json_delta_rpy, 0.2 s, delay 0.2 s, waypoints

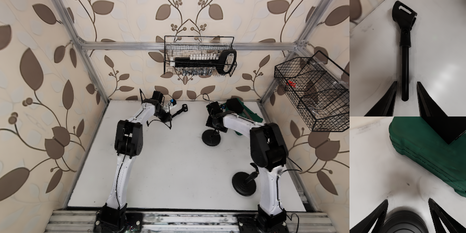R 499 -196 39, 48 -25 -84, -42 -91 2, 79. L 563 111 30, 30 -42 -85, -78 -63 3, 39. Camera -55 62 802, 63 1 -77, 1 -100 0

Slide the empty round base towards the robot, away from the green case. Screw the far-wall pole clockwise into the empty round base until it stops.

{"right": {"position": {"x": -15.1, "y": 14.9, "z": -20.0}, "rotation": {"roll": -0.8, "pitch": -2.4, "yaw": 2.2}}, "left": {"position": {"x": 8.0, "y": -1.9, "z": -28.0}, "rotation": {"roll": -0.5, "pitch": -2.1, "yaw": 0.3}}}
